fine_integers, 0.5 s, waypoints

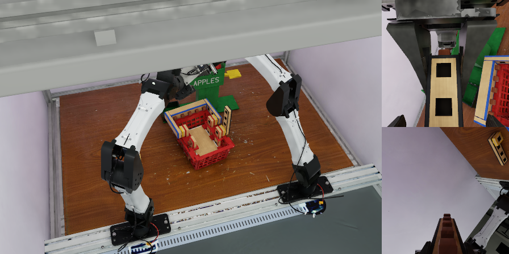R 371 39 332, -11 90 -43, -69 -38 -62, 31. L 338 69 349, 73 -47 -50, -67 -37 -64, 70. Camera -598 311 1164, 65 -19 -74, -27 -96 1
37133,3890,33184,-19402,7080,5925,3127,33766,6860,34894,-19997,16797,-14984,7048

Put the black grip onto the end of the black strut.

37232,3862,32985,-19447,7071,5954,0,34644,6450,34045,-20029,16894,-14743,7152
